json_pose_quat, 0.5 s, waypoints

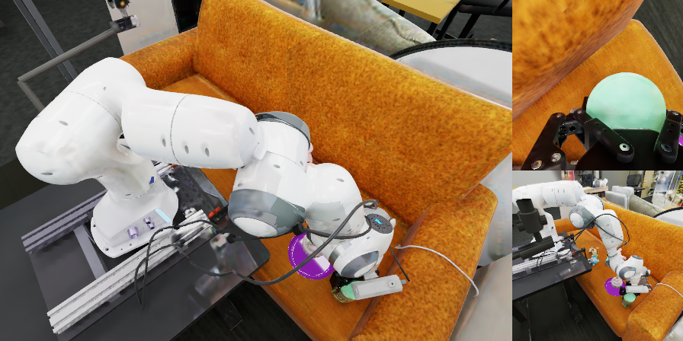R 370 -492 59, -16 -20 -97, -86 50 4, 84. Camera 1 -451 1056, 35 43 -83, 78 -63 0
{"arm": {"position": [0.370, -0.492, 0.059], "rotation": [0.120, 0.497, -0.858, 0.047], "gripper": 0.084}}

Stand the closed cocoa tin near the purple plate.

{"arm": {"rotation": [0.114, 0.500, -0.857, 0.052], "gripper": 0.088}}
